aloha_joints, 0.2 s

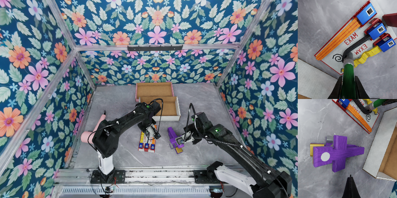R joints 29 59 50 -52 -13 -85, 202 -151 151, 29 41 -86, 81 38 45, 0. L joints -42 106 86 -69 0 98, 263 74 95, 0 1 -100, -64 76 0, 20. Camera -107 50 910, 61 1 -79, 0 -100 -2
[-0.735, 1.855, 1.509, -1.207, -0.005, 1.708, 0.20, 0.503, 1.022, 0.877, -0.903, -0.228, -1.485, 0.00]

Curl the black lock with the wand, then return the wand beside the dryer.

[-0.742, 1.850, 1.503, -1.205, 0.008, 1.433, 0.00, 0.503, 1.022, 0.877, -0.903, -0.228, -1.485, 0.00]
